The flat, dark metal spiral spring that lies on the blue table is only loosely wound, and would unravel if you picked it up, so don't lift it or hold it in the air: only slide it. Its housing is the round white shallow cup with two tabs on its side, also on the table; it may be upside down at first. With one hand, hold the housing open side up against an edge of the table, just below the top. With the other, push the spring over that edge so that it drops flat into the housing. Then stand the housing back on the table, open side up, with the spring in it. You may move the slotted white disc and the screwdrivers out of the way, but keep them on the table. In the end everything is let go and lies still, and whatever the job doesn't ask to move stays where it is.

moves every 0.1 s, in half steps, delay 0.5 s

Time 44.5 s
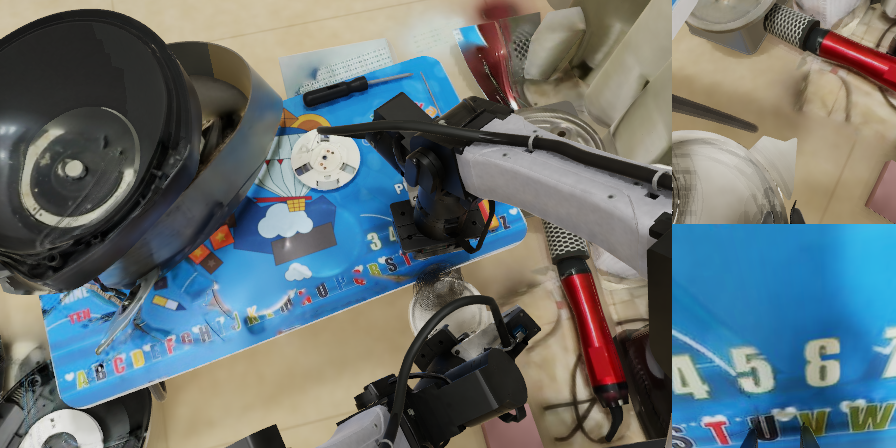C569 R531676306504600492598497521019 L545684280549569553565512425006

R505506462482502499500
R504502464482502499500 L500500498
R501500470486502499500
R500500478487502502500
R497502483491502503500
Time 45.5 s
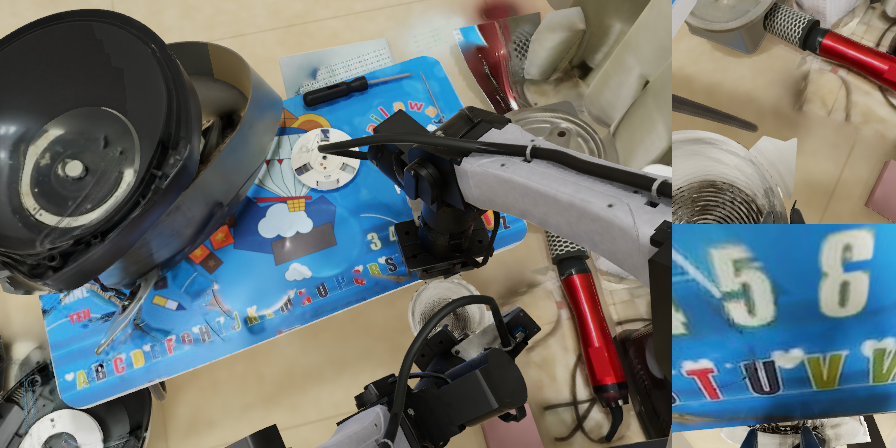C569 R532676298507598482598497522019 L545684280549569553565512425006

R498502489493502503500
R498502489493502503500
R498502489494502501500
R498502489494502501500
R499502492
R499502492
R499502492
R499502492
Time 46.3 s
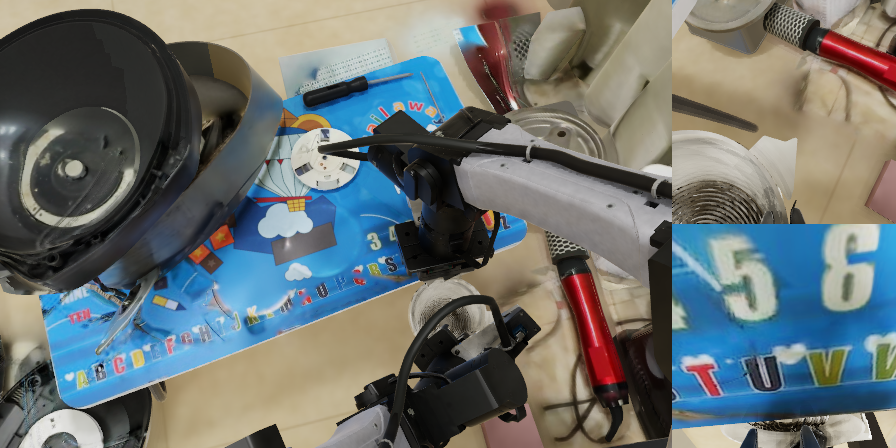C569 R532676298506598481598498521019 L545684280549569553565512425006

R499502492
R499504494
R499504496
R500504498
R500504498
R500504498
R500504498
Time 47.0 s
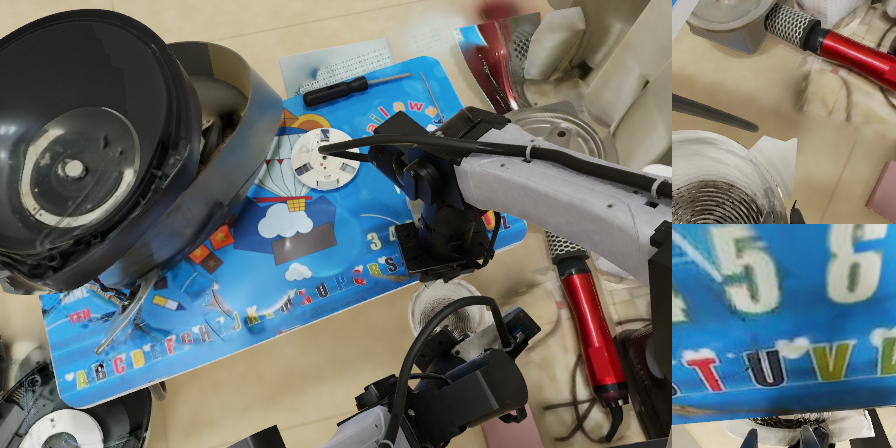C569 R532676297506598480598498521019 L545684280549569553565512425006

R500504498
R502504498
R502504498
hold
R502504498
R500474500
R500444502
R492434513
R489422537514500511500
R500412545516498511500
R504424543516496511500
R520438560522494512500
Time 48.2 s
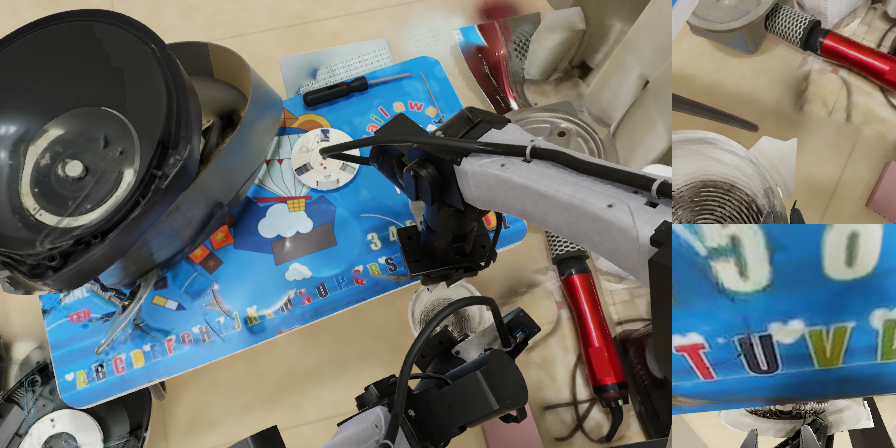C569 R533675295507597477598498521019 L545684280548569554565512425006

R540450572525492510500
R555450581527490509500
R559446588531486510500 L504492487
R559442590533484508500 L511486473
R559442592535482508500 L514478466
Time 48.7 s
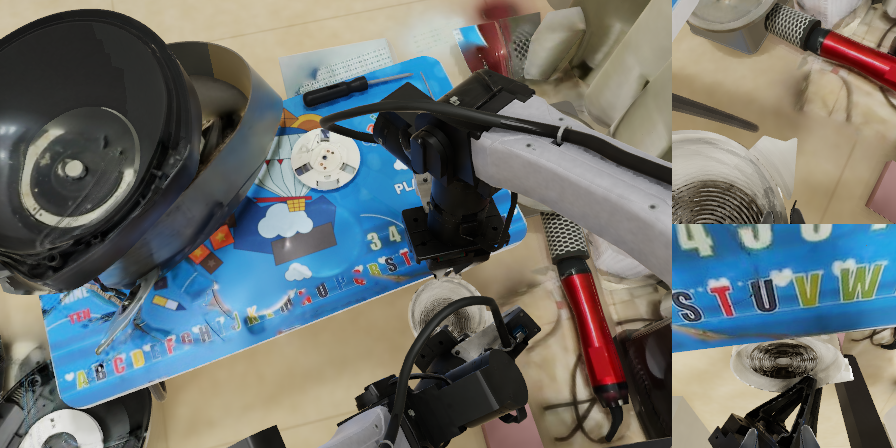C569 R533662297507597477598498521019 L545684280548569554565512425006

R561444592535482506500 L520456467
R563444591535482506500 L521440475499504494494
R563442589533484506500 L521430485499502492494
R564442587534484504500 L522420490500502490494
R564440587536484504500 L522418490500504490494
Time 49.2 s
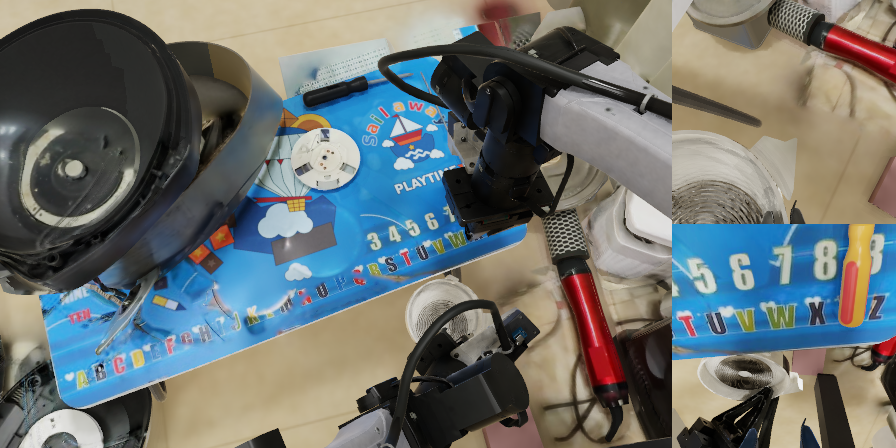C569 R542657306502599485597502523019 L544685280546570554566514426006

R559444580532484504500 L520424489499504492494
R543462556526486503500 L520414491499504492494
R524480539520488500500 L518408491497504491494
R512486523514492499500 L520426491497506491494
R512490510509496497500 L508438512496506489494
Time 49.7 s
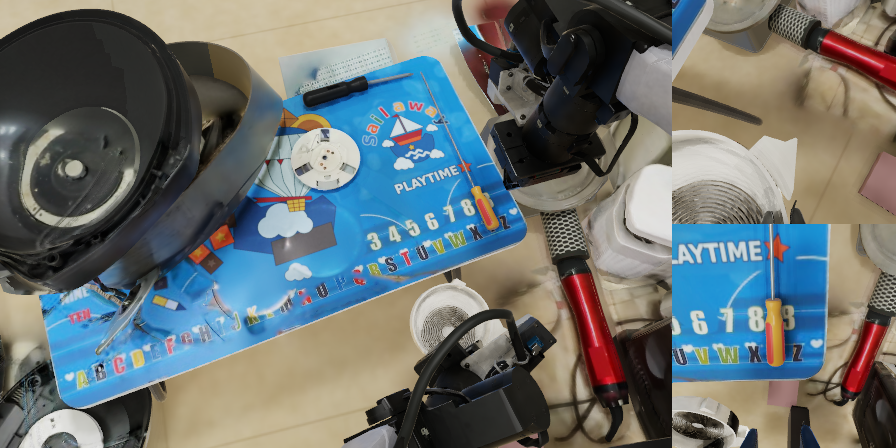C569 R553651320496600500596504529019 L545677276545571555566515427006

R513488508507498497500 L489458528490506490494
R512488510506498499500 L470482543485506491494
R512486510508498499500 L461490558483508491494
R512486510508498499500 L463502550481510493494
R512486510509498497500 L464514544481514493494
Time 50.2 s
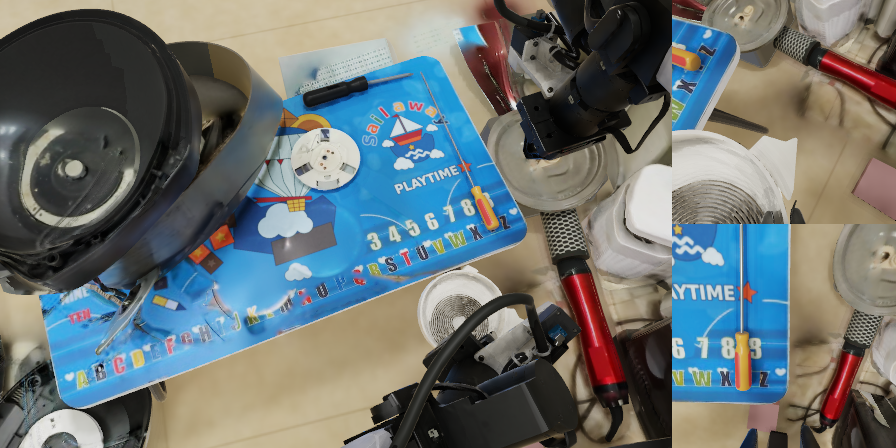C569 R559648329493599510594503535019 L545661276545570555567515427006

R512488510509498497500 L462522540479516494494
R512486510509498497500 L465524536481516495494
R513486508506498499500 L469534537483516495494
R513486508506498499500 L475546538485518495494
R512486510506498499500 L484552534486518498494
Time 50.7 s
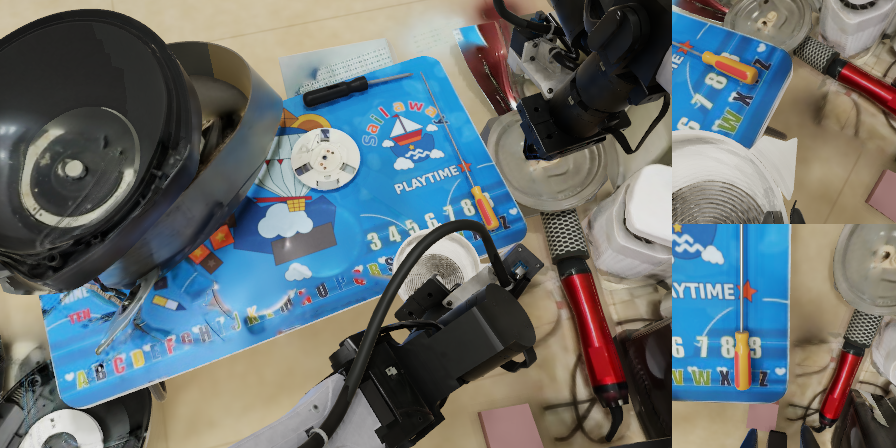C569 R559648329493599510594503535019 L538658288546571554570508429006

R512486510507498497500 L490570533488518500494
R512486510507500497500 L496574532490516498494
R512486510507500497500 L507554519492516497494
R512486510506500499500 L511550506492514497494
R512486510506500499500 L519550497493514495494
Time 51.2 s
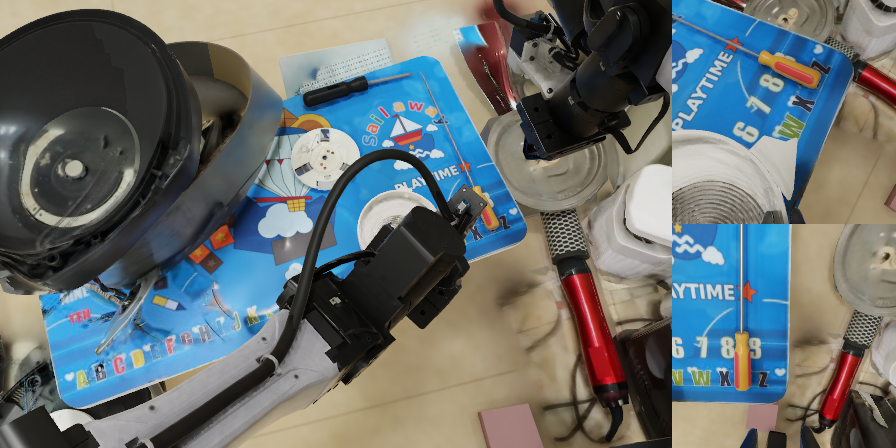C569 R559648329493599510594503535019 L528659302548572550571501430006

R512486510506500499500 L518558493493514495494
R512486510507500497500 L512566488490512498494
R512486510507500497500 L505562485490512500494
R510486510506500499500 L501554482490510500494
R510486510506500499500 L502548480490510500494
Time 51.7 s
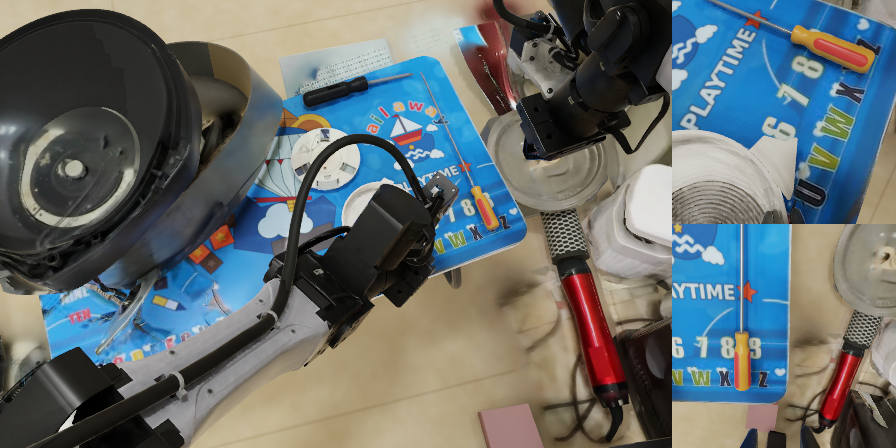C569 R559648329493599510593503535019 L524668309548574548570501428006

R511486508506500499500 L500540480487510502494
R511486508506500499500 L498536477487510502494
R511486508506500499500 L498530477487510502494
R511486508506500499500 L500522480487510502494
R511486508506500499500 L500514480490510500494
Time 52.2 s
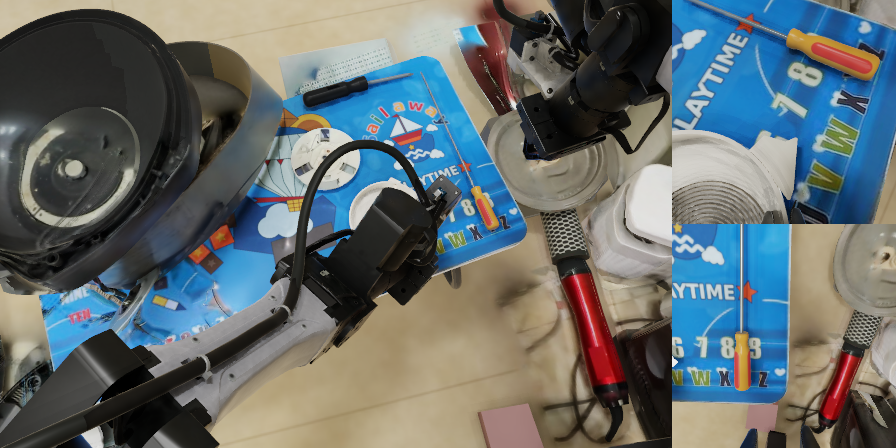C569 R559648329493599510593503535019 L526672310550572548569501428006

R511488508506498499500 L505504485492510499494
R507492507 L505504485492510499494
R503496507 L504504487492510497494
R501500504 L506504487492510497494
R503500507 L508502487492510497494
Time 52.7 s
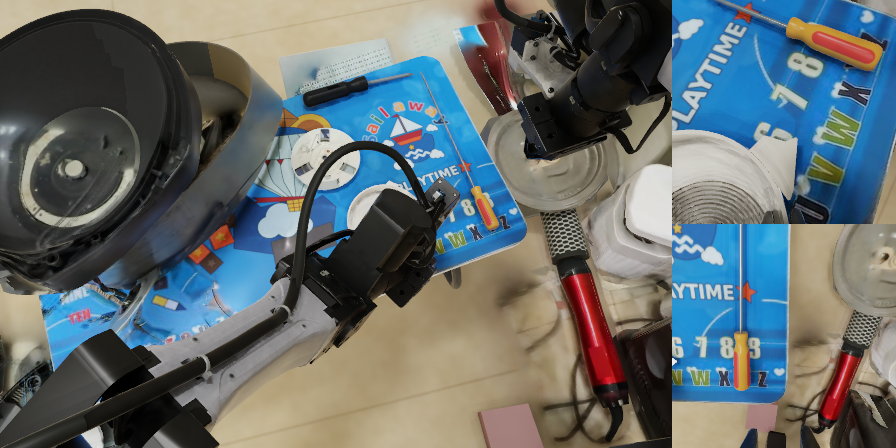C569 R559648329493599511594503535019 L526672309549573547569500428006

R501500504 L508502487492510497494
R501500504 L508502489493510495494
R501500504 L508502489495510495494
R501500504 L508502489495510495494
R501500504 L508502489495510495494
